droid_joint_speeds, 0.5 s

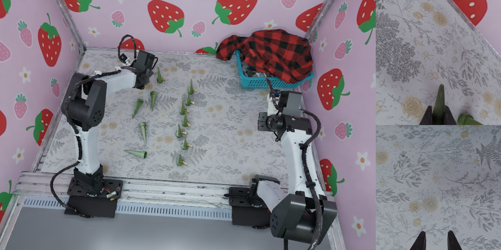R joints -7 55 46 -47 -4 -6, 259 -327 156, 56 0 -83, -1 -100 0, 22. L joints -19 117 81 -14 -30 -61, 513 210 89, 69 28 -67, 64 -67 37, 12. Camera -186 -38 876, 49 1 -87, 6 -100 2

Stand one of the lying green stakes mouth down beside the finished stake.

[0.00, 0.00, 0.00, 0.00, 0.00, 0.00, 0.76, -0.03, 0.05, -0.25, 0.63, -0.03, 0.53, 1.00]
